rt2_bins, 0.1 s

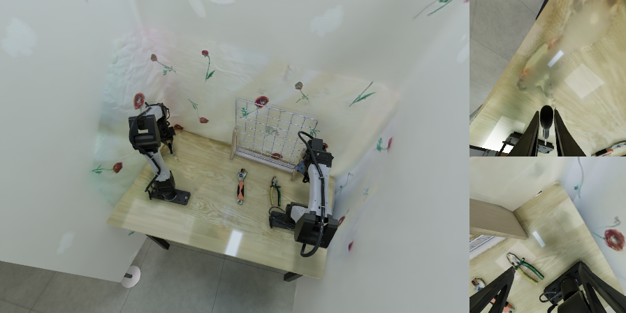R 164 -346 174, 27 -22 -94, -65 -76 -1, 91. L 269 418 80, -2 -2 -100, 59 -81 0, 19. Camera -369 -120 989, 57 13 -81, 23 -97 0

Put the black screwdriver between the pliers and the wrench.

0 128 128 128 128 128 128 0 128 126 128 128 128 123 255
